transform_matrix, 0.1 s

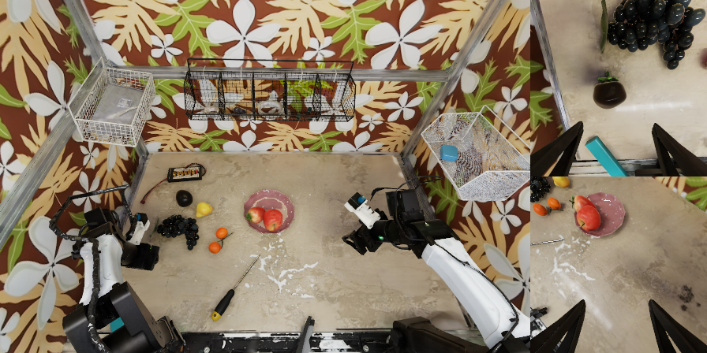R 277 -205 169, 43 40 -81, 67 -74 -1, 83. L 225 426 100, 25 -2 -97, -13 -99 -1, 91. Camera -96 72 885, 63 -2 -78, -1 -100 1
right matrix: 0.599 0.674 0.432 0.277 0.540 -0.739 0.403 -0.205 0.591 -0.008 -0.807 0.169; gripper: 0.083
left matrix: 0.961 -0.128 0.247 0.225 -0.127 -0.992 -0.018 0.426 0.247 -0.014 -0.969 0.100; gripper: 0.091

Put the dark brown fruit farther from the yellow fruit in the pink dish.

right gripper: 0.084
left matrix: 0.943 -0.127 0.307 0.227 -0.143 -0.989 0.030 0.438 0.300 -0.072 -0.951 0.108; gripper: 0.092
